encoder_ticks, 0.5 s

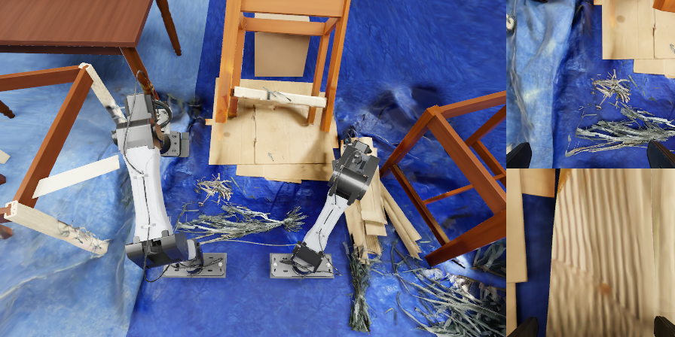R joints -30 125 63 9 3 -34, 417 -429 50, 49 -35 -80, -5 -93 37, 92. L joints 13 77 98 -83 5 11, 276 228 398, 47 1 -88, 1 -100 0, 92. Camera -180 -21 1079, 49 1 -87, 1 -100 0
1710,3472,2770,2147,2085,1663,92,2197,2924,3162,1099,2109,2173,92

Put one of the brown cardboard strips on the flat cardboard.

1707,3440,2767,2147,2084,1663,59,2197,2924,3162,1099,2109,2173,92
